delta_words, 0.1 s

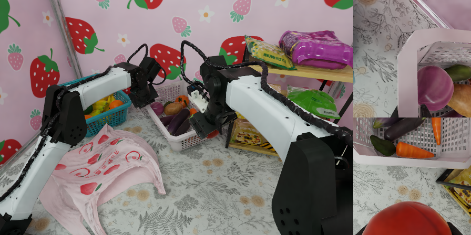R 96 425 475, -4 88 47, 85 -22 48, 71. L -131 520 734, -2 83 56, 86 -27 43, 18. Camera 615, 0 63 78, 100 0 0

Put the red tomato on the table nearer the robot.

R right 6 up 1 near 28 tipaway 2 cw 1 tipleft 1 close 13 L right 0 close 5
